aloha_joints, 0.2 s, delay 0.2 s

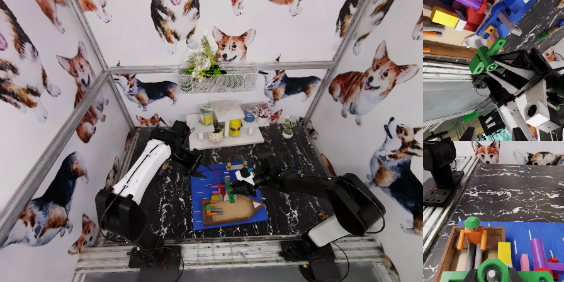R joints 28 88 39 7 -63 -37, 213 -16 145, -14 94 -30, 99 14 -3, 22. L joints -21 89 88 -79 43 -64, 236 91 253, -12 -68 -73, 66 -60 45, 31. Camera -145 74 863, 66 -1 -75, -3 -100 -2
[-0.364, 1.557, 1.543, -1.372, 0.749, -1.109, 0.34, 0.481, 1.529, 0.676, 0.114, -1.101, -0.654, 0.24]

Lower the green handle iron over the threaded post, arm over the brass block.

[-0.364, 1.557, 1.543, -1.372, 0.749, -1.109, 0.33, 0.479, 1.594, 0.628, 0.227, -1.106, -0.674, 0.00]
